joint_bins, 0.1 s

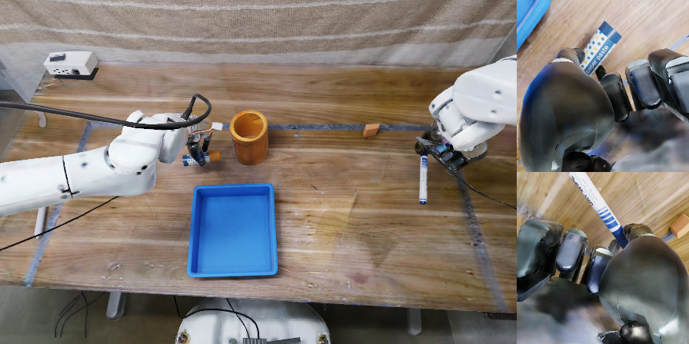R joints 68 -59 -134 -90 109 -56 -40, 582 -443 123, 22 28 -93, -10 96 27, 15, tips -6 -148 241, -8 -170 242, 5 -143 145, 30 -140 147, 46 -147 132. L joints -24 37 97 -98 14 49 -34, 609 79 72, -12 16 -98, 99 8 -11, 23, tips -44 149 232, -44 182 231, -22 150 141, 1 149 140, 15 160 128. Camera 159 -76 769, 50 2 -87, 0 -100 -3

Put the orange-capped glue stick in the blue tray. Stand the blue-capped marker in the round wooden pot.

129 122 137 117 124 130 128 0 128 128 128 128 128 128 128 128 128 128 128 128 128 128 128 127 141 133 111 134 115 134 27 128 128 128 128 128 128 128 128 128 128 128 128 128 128 128
